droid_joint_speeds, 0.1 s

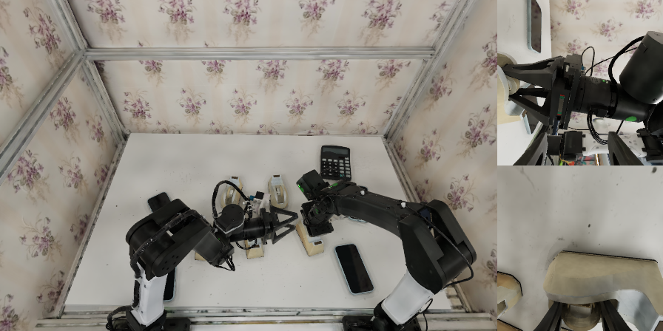R joints 29 98 59 -42 2 105, 287 -149 53, 17 5 -98, -95 -25 -18, 37. L joints -44 111 36 74 36 -91, 253 -77 147, 18 -98 -2, 2 -2 100, 58. Camera -135 59 870, 64 -2 -77, -1 -100 1

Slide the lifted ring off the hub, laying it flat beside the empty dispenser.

[0.02, -0.04, 0.08, -0.09, 0.02, 0.02, 0.67, -0.12, -0.02, 0.00, 0.00, -0.15, 0.00, 0.38]
